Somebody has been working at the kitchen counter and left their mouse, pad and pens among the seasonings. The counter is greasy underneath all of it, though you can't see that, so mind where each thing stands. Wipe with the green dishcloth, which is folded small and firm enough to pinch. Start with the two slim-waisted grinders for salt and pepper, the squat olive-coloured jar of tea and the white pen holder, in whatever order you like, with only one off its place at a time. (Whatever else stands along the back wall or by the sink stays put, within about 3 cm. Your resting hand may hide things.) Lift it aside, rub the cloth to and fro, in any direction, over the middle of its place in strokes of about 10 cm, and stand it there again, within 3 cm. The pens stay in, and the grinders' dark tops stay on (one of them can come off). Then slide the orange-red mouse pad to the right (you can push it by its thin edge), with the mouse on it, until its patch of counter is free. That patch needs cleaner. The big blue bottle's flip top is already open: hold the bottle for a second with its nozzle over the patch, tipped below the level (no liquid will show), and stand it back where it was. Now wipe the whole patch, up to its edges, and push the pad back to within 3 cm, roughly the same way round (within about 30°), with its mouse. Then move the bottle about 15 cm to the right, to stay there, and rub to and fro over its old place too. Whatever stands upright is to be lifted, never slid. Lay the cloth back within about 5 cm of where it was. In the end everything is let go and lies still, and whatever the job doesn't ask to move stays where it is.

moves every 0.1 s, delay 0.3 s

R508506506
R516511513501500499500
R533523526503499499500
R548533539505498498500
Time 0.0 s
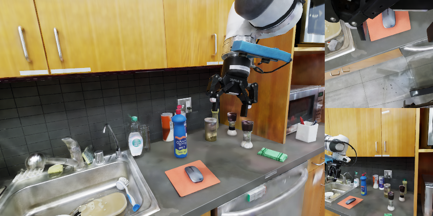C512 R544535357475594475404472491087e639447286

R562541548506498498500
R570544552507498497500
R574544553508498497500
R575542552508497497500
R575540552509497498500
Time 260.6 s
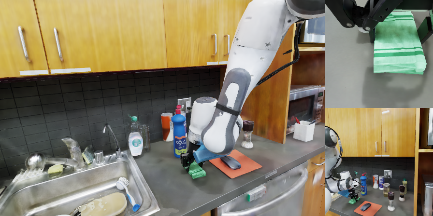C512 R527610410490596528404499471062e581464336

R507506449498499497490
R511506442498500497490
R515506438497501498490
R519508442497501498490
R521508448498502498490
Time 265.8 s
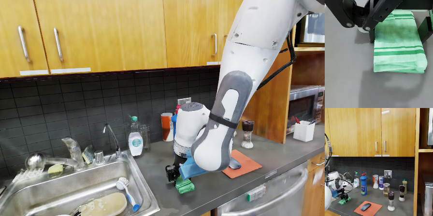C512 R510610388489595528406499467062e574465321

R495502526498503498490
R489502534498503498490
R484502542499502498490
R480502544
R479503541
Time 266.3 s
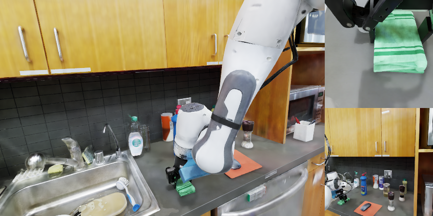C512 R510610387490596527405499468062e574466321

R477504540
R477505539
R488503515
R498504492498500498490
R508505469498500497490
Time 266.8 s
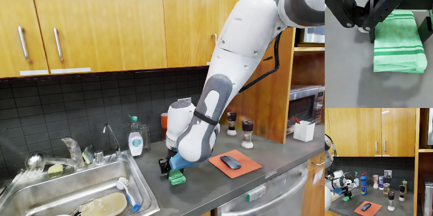C512 R504610401490595528405499469062e571470328

R514504454498501497490
R519503448498501497490
R524501443498502498490
R528500442498502498490
R530501447499503498490
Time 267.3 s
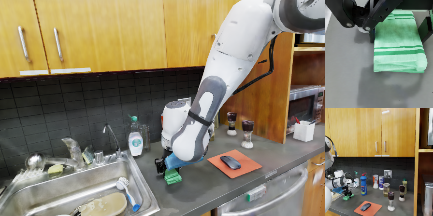C512 R500610401490595528405499468062e570472328

R530503449499503498490
R530504451499503498490
R522503476499502498490
R514502500499502498490
R507499523499502498490
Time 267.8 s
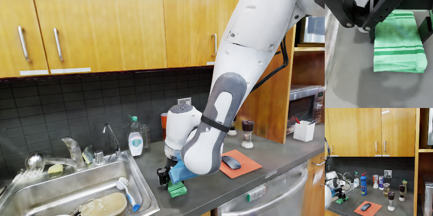C512 R503610384490596527405499468062e571468319

R501499538499502498490
R497500543
R492501545
R489501541
R488503535
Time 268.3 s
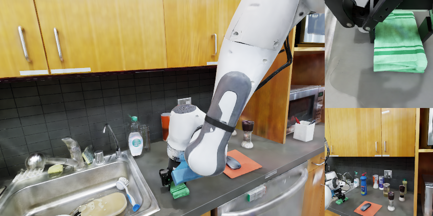C512 R505610385490596527405499469062e572467319

R489505529
R493506520
R495508516
R497508514499501497490
R498508513499501497490
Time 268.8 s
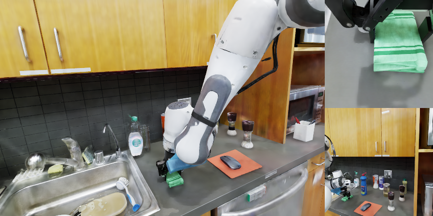C512 R502610398490596527405499469062e570471327

R499507513498501497490
R500508513498501497490
R501509513498501497490
R501509512498501497490
R502509510498501497490
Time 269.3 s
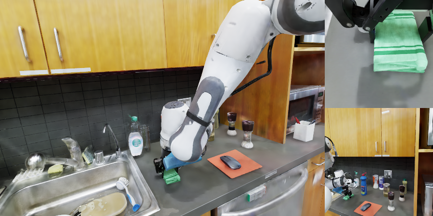C512 R499610403490595528405499469062e569473329

R503509507498501497490
R504508505499501497490
R505505503
R506504502499500497490
R500500500500500500490
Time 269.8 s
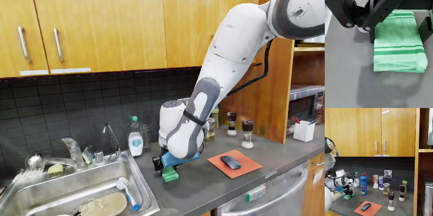C512 R497610407490596528405499469062e568474331

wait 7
R500492500
R500484500
R499477503500502500490
R499470505499504499490
R497472514497511498490
R494477524495519497490
R487483538495529497490
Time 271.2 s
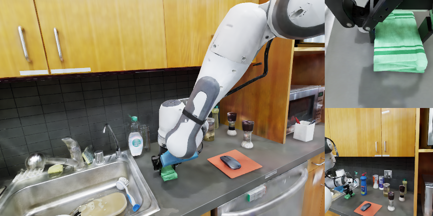C512 R496609407489595528405498469062e568474331

R480489550495536498490
R475496556499539498490
R473501557501539497490
R475506547503532497490
R478507538504526497490
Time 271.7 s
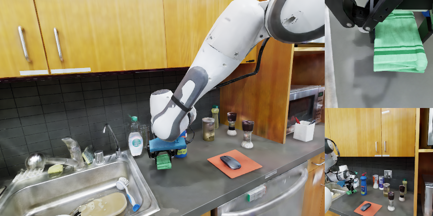C512 R493601417497597524400498496062e567477333

R484515525504517498490
R490520516503511498490
R494520510502507498490
R498518507501505498490
R499509506500504499490
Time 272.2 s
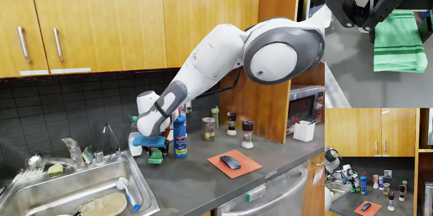C512 R486604431506597525404499528062e560492338

R499501505500503499490
R500498503500503499490
R501498502500503499490
R502498501500503499490
R502498501500503499490
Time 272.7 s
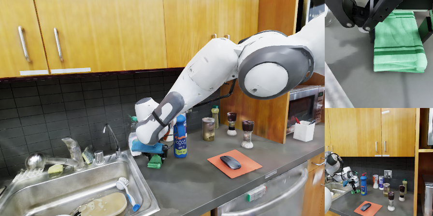C512 R485610432508596526405499530062e558498340

R502498501
R502498501
R501498501
hold
hold
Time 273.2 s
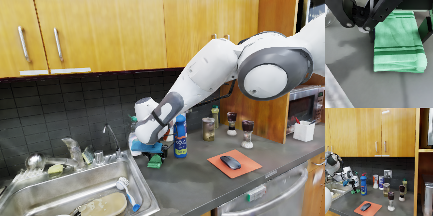C512 R485610433508596526405500532062e558498340

hold
hold
hold
hold
hold
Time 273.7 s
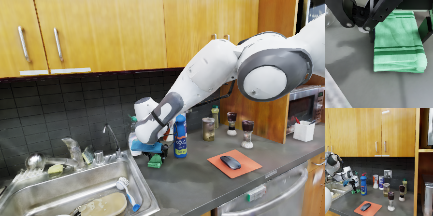C512 R485610433509596526405500533062e557499340

hold
hold
R501501500500500500525
R501501499500500500525
R501501499500500500525
R501500499500500500518
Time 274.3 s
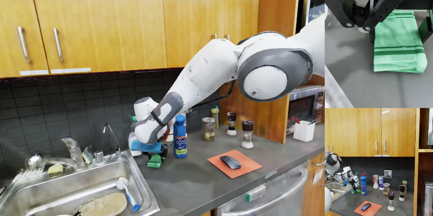C512 R485610433509596526405500532062e557499340

R501500499500500500509
hold
hold
hold
hold
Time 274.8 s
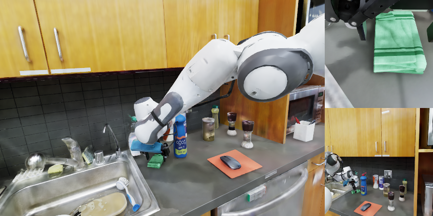C512 R485610433509596526405500532087e557498339

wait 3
R500491501
R500483501
R502476499
R505471496499501500500
R519472488497503500500
R532475482497505500500
R553476472496508500500
R567476465495510501500
R579477461496512502500
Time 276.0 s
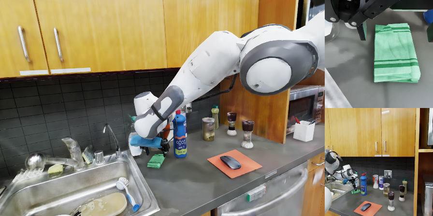C512 R487603433509596527406499534087e559493338

R586478460496513503500
R591481463497514503500
R593484466498515503500
R594488474500516502500
R592490480501516502500
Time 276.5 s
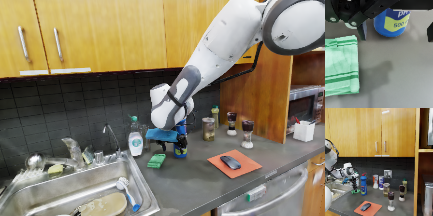C512 R510597425514597522412502548087e567476330

R590493486503516501500
R587494491503516501500
R584496495504516500500e542473502
R581497499505517500500
R579499503505517499500
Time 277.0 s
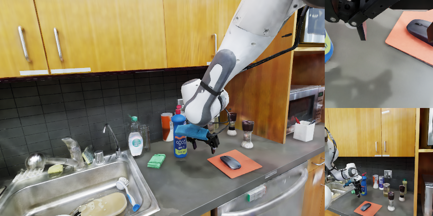C512 R547595418520596518426503568087e580461325

R577500507505518499500
R574503511505520499500
R573505516505521499500
R565509522504522500500
R561512527504522501500
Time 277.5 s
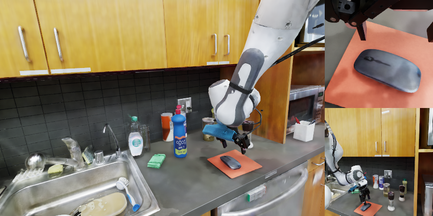C512 R582597417530594515447504585087e588456326

R544514527504518502500
R528517525503513502500
R509520521503507501500
R497523519503502501500
R492517518
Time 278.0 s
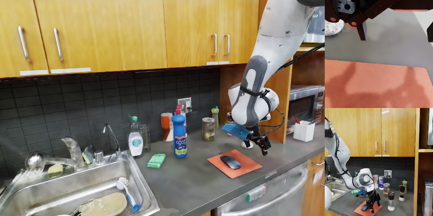C512 R608601419534594507473503596087e589458333

R492510517502498500500
R493504517502498500500
R492500518502498501500
R492499517502498502500
R492499516502498502500
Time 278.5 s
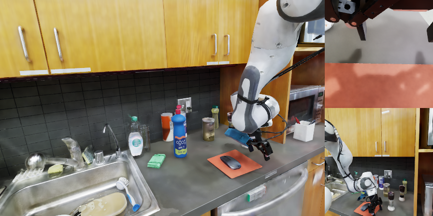C512 R611608420535594505479502598087e586462338

R494499513
R497499509
R499500504
hold
hold
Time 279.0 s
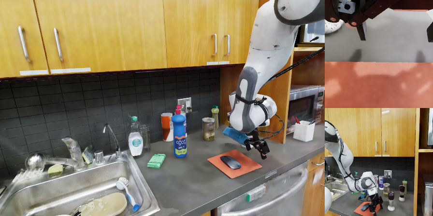C512 R609608424534594507478500598087e585463339

hold
hold
hold
hold
R500503499
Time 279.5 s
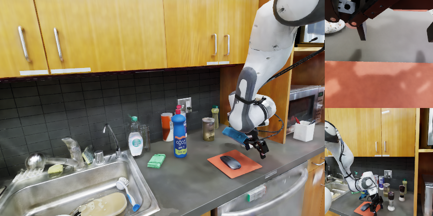C512 R609608424534594508477500597087e585463340

R501506499
R501506499
R502508500
R502508500499499500500
R501509500
R501509501
R501509502
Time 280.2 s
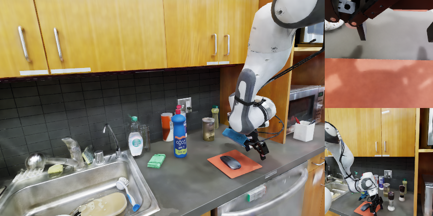C512 R609610424533594508477500597087e585464340

R501509503
R500509503
R500509503
R500500500
hold
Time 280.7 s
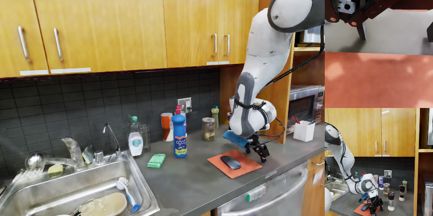C512 R609613424533594507476501597087e584465342

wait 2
R496500499
R493499499
R487499498
R482501496
R479502494499501498500
R477503492
R477501490498502498500
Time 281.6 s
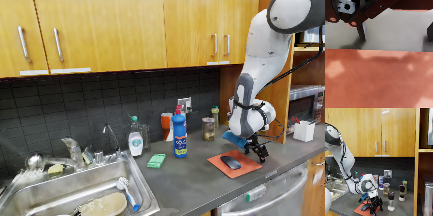C512 R608613424532594508475500597087e584466343

R476503489498502498500
R476504488498501498500
R475506488498501498500
R475504488498500497500
R475505487498500497500
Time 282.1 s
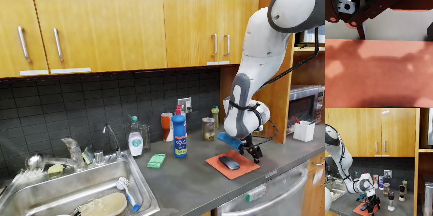C512 R600613424532594509473500596087e582466340

R474506487498500497500
R475507486498499497500
R472504485498499497500e488505489
R467505484498498497500
R468502484498499497500
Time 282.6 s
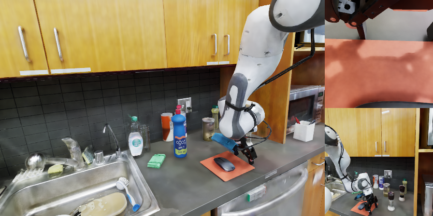C512 R594613422531595510471500596087e580466338

R466503482498499497500e487505485
R461500481498498496500
R466501482499499496500
R474502485499501497500
R479503487499502497500
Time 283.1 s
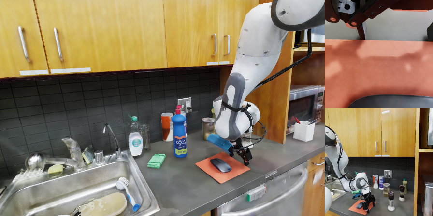C512 R585613420530595510467500594087e579466336

R481503488499503497500
R480504487499503497500
R478505486499503497500
R477502485499503497500
R477503484499503497500
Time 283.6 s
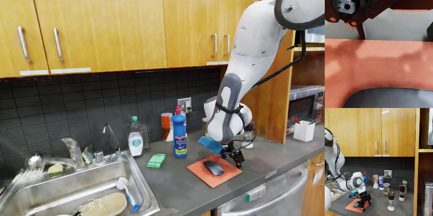C512 R575613417531595511465501594087e576467332

R477504484499503497500
R478504485499503497500
R478502485499503497500e492505491
R475502484499503497500
R474501483499503497500
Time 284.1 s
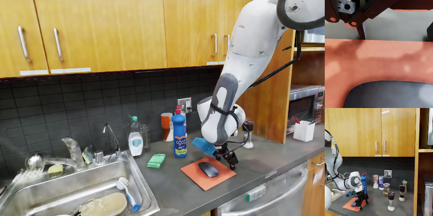C512 R568613415530595511465501594087e574468330

R476502484500503496500
R478503486500503496500
R479503487500503497500
R480504487500503497500
R486505489500503497500
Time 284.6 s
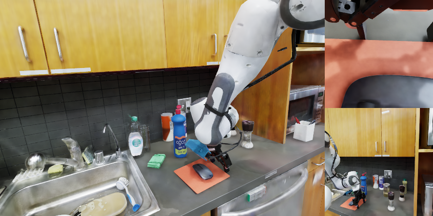C512 R559613411530595510465501594087e573468328

R487505489499503497500
R488506489499503497500
R488503489499503497500
R490502489500503497500
R490503489500503496500
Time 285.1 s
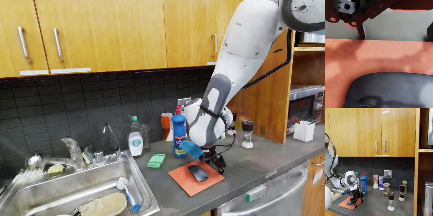C512 R553613410530595511465501594087e571470327

R491503489500503496500
R491502489500503496500
R491503490500502497500
R493504491500502497500
R495504492500503497500
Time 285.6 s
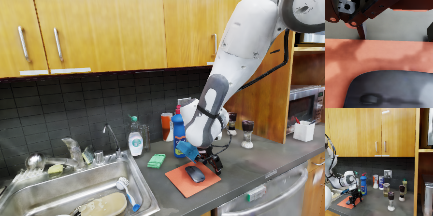C512 R549613408530595510465501594087e570470326

R498505492500503497500
R499503493500503497500
R499503493499503497500
R500500500500500500500
hold
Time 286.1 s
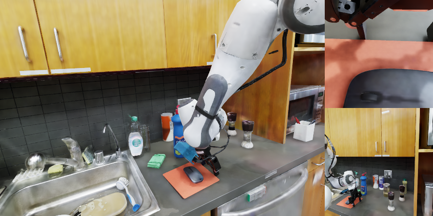C512 R547613408530595511465501594087e570470325

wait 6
R502492501
R504484501
R505473501499498503500
R506464500498495505500
R504459493493488512500
R504458486489482519500
R503457479487477521500
R503455474485475522500
R501444467487471516500
R498434461490467512500
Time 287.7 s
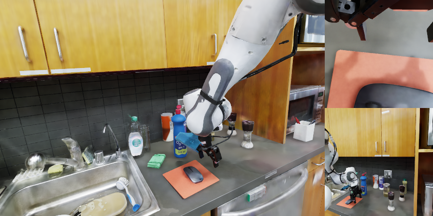C512 R546604410519598509453501589087e579463326

R497429457497466503500
R498429457502466497500
R496434463510468492500
R494441471516470490500
R484455490523473488500
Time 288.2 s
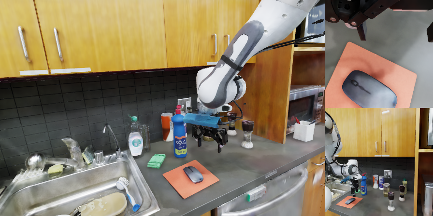C512 R544584404502600504424499564087e602450327

R476468507528475488500
R467484528532478488500
R458495543535481490500
R451504554535483492500
R447512559534485494500
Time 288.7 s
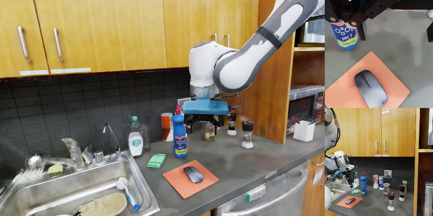C512 R537564400507595530404498529087e617446323

R452515552529489496500
R457514546524491497500
R471510532516495498500e458518505
R481504521510497499500e475512504
R489499512506499500500
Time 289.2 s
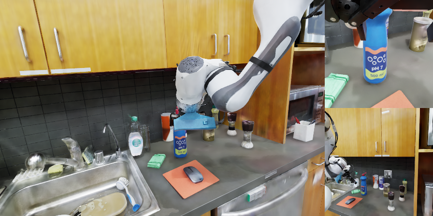C512 R522565417504576565400499507087e602449324

R495497508504499501500
R497497506504499501500
R498499504503500501500
R498500502
hold
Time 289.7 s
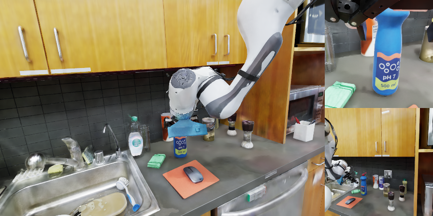C512 R517566423503570571400501504087e593453325

hold
hold
hold
hold
hold
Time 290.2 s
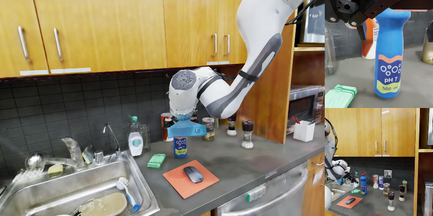C512 R516566424502569573400500503087e593453325

hold
R502503507
R502506513
R502513527501500499500
R500519539
R498523547
R497524551
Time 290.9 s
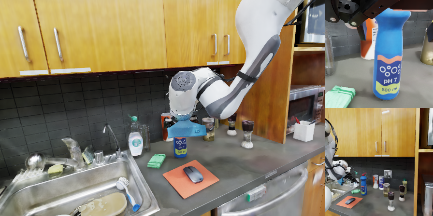C512 R517567426503568573400500504087e592454326

R496520543
R495515534
R494508520
R494503511
R495499504
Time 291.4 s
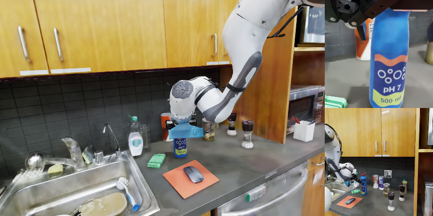C512 R519574441504568573400500506087e584460332

R496498502
R498498501
R498498501
hold
hold
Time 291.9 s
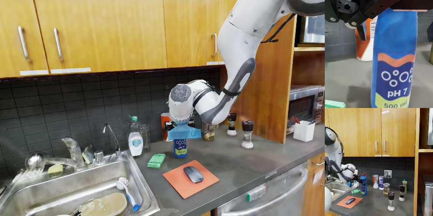C512 R517576444504567574400500505087e581463334

hold
hold
R500501498
R500501498
hold
